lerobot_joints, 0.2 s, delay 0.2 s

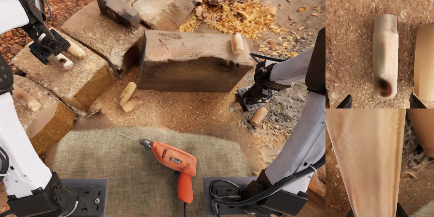R joints -19 141 69 -19 0 53, 344 -363 63, 1 1 -100, -95 -31 -1, 40. L joints 12 138 106 -45 -9 -37, 491 386 219, 19 21 -96, 77 -63 1, 67. Camera 64 -5 768, 36 -2 -93, -1 -100 2
{"right_j1.pos": -18.7, "right_j2.pos": 140.6, "right_j3.pos": 69.2, "right_j4.pos": -18.7, "right_j5.pos": -0.1, "right_j6.pos": 53.4, "right_grip.pos": 44, "left_j1.pos": 12.4, "left_j2.pos": 137.7, "left_j3.pos": 105.7, "left_j4.pos": -45.3, "left_j5.pos": -9.2, "left_j6.pos": -37.3, "left_grip.pos": 73}

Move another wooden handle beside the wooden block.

{"right_j1.pos": -7.0, "right_j2.pos": 125.6, "right_j3.pos": 59.0, "right_j4.pos": -25.4, "right_j5.pos": -17.0, "right_j6.pos": 40.3, "right_grip.pos": 26, "left_j1.pos": 8.3, "left_j2.pos": 120.9, "left_j3.pos": 88.3, "left_j4.pos": -49.7, "left_j5.pos": 13.3, "left_j6.pos": -26.0, "left_grip.pos": 79}
